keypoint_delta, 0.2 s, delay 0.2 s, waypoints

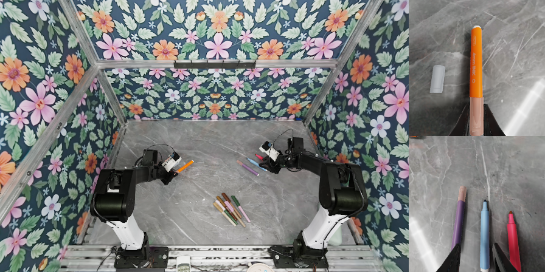R 289 838 514, -59 70 39, 60 5 80, 42. L -156 874 477, 52 75 40, 66 -6 -75, 14. Camera 903, -1 77 64, 100 1 0

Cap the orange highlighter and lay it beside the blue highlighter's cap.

R505500506499500508509498511 L505509504498489520517486499
